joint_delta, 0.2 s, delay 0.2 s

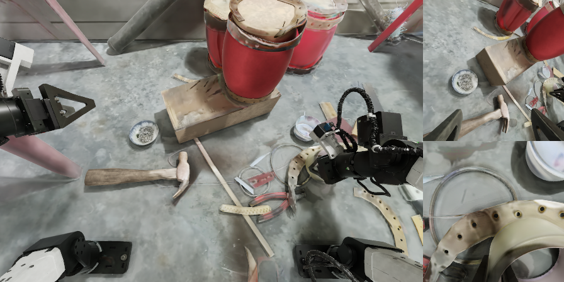R joints -7 73 35 -38 -15 -25, 233 -296 42, 26 22 -94, 36 -92 -12, 14. L joints 12 58 64 -55 37 -4, 270 266 272, 64 -47 -61, -16 -85 50, 77. Camera 55 0 562, 45 1 -89, 2 -100 -1

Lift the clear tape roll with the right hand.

R503475548427497509492 L500500500500500500499
